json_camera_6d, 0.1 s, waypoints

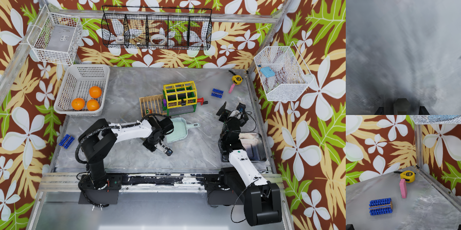R 302 -36 921, 36 -74 57, 91 40 -6, 92. L -101 167 1007, -6 46 88, -62 68 -40, 30. Camera 981, 2 -49 -87
{"right": {"position": [0.302, -0.036, 0.921], "rotation": [0.190, -0.541, -0.819, 0.913, 0.405, -0.056], "gripper": 0.092}, "left": {"position": [-0.101, 0.167, 1.007], "rotation": [0.785, 0.568, -0.247, -0.616, 0.680, -0.397], "gripper": 0.030}}

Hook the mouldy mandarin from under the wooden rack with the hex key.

{"right": {"position": [0.302, -0.036, 0.921], "rotation": [0.189, -0.541, -0.819, 0.913, 0.405, -0.056], "gripper": 0.092}, "left": {"position": [-0.110, 0.161, 1.007], "rotation": [0.782, 0.622, -0.036, -0.580, 0.705, -0.408], "gripper": 0.031}}
